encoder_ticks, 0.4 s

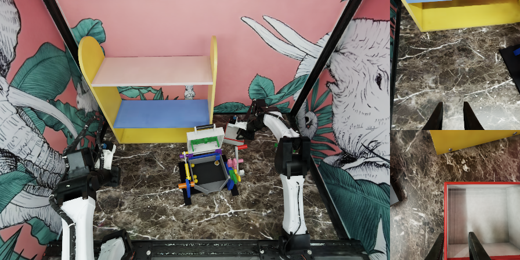R joints 4 138 123 -59 -28 -66, 520 -194 69, 18 47 -86, 96 -29 4, 28. L joints 19 50 56 -58 15 20, 237 336 223, 64 -6 -77, -10 -99 0, 24. Camera -112 36 878, 64 0 -77, -1 -100 0
2088,3620,3444,1375,1727,1292,28,2263,2619,2683,1387,2219,2272,24

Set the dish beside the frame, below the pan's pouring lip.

2091,3619,3440,1354,1719,1290,29,2263,2619,2683,1387,2219,2272,24
